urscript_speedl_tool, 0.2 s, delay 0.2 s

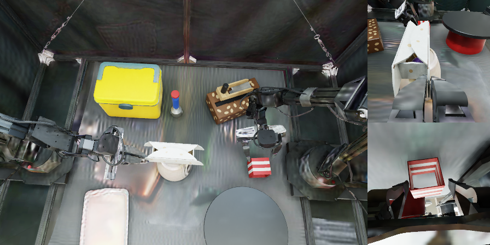R 256 812 200, 16 70 -70, 98 -17 6, 66. L -118 735 176, 91 40 -8, -7 -4 -100, 3. Camera 871, 0 93 37, 100 0 0

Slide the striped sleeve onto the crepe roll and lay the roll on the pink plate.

speedl(in_tool([0.000, -0.006, 0.027, 0.10, 0.01, -0.12]), a=5) # right
rq_move(0) # right
speedl(in_tool([0.000, 0.000, 0.000, 0.00, 0.00, 0.00]), a=5) # left
rq_move(255) # left
